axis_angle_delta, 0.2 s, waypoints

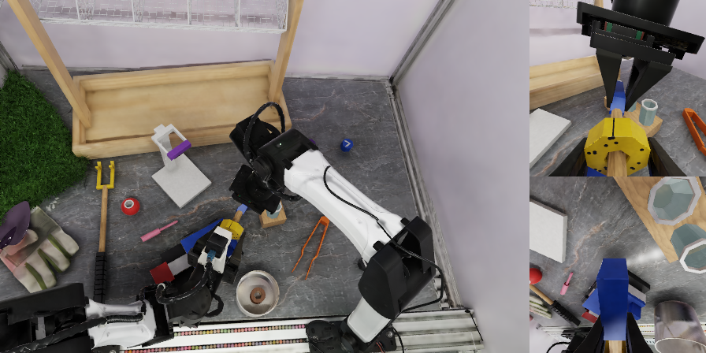R 281 -62 135, -2 26 -97, -46 -86 -22, 18. L 217 -28 135, 88 -45 -13, -46 -89 0, 48. Camera 5 -6 865, 42 -13 -90, -6 -99 11

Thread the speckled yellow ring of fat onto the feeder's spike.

right position: 0.0 0.0 0.0; gripper: 0.0
left gripper: 4.4
